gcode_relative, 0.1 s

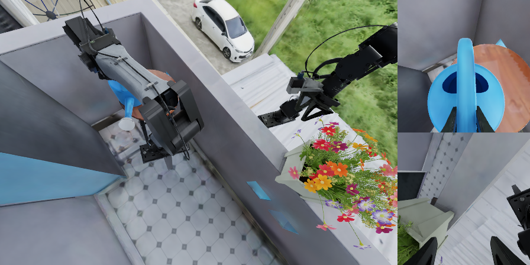R -69 -172 269, -29 35 -89, 75 -49 -44, 65. L 291 399 187, 58 -6 -81, -12 -99 -1, 21. Camera -168 313 672, 28 -24 -93, -31 -94 15

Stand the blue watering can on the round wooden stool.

T1 G91 G1 X0.0 Y0.0 Z0.0 A0.0 B0.0 C0.0 S64.1
T2 G91 G1 X0.4 Y0.1 Z-0.5 A0.0 B0.0 C0.0 S0.0
